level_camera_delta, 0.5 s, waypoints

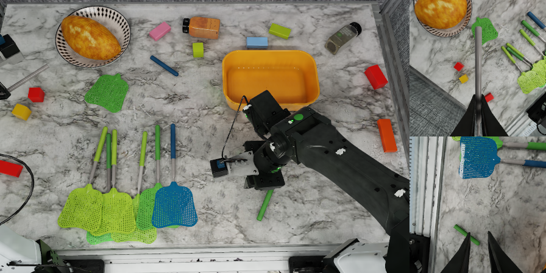R 105 758 191, -32 94 -15, -20 9 98, 27. L -412 657 349, 26 94 21, 65 -1 -76, 8. Camera 850, 2 93 36, 100 -2 0

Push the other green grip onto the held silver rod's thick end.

R554523470491429513501 L500499499500499500492
